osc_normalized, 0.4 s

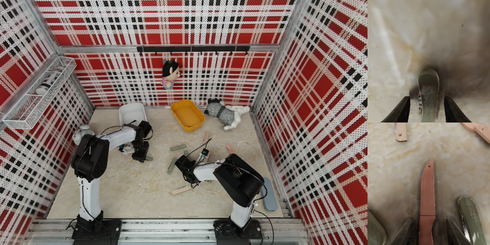R 294 -172 19, 60 -34 -73, -47 -88 2, 43. L 354 160 19, -2 1 -100, 99 -11 -2, 43. Camera -120 -73 902, 64 0 -77, 0 -100 0

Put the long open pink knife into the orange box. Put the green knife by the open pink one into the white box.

[0.023, -0.010, -0.028, 0.000, 0.000, 0.000, 0.09, 0.000, 0.002, -0.029, 0.000, 0.000, 0.000, 0.09]
